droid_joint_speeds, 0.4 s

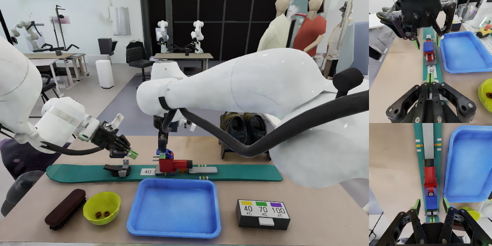R joints 52 37 -15 -73 13 112 128, 549 90 117, 0 6 -100, -100 -2 0, 65. L joints -31 14 30 -122 -68 113 131, 548 207 99, 1 -79 -61, -100 -2 0, 0. Camera -99 1 590, 88 1 -47, 1 -100 0

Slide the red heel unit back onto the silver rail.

[0.01, 0.09, 0.01, -0.11, 0.01, 0.19, -0.02, 0.22, 0.00, 0.00, 0.00, 0.00, 0.00, 0.00, 0.00, 1.00]
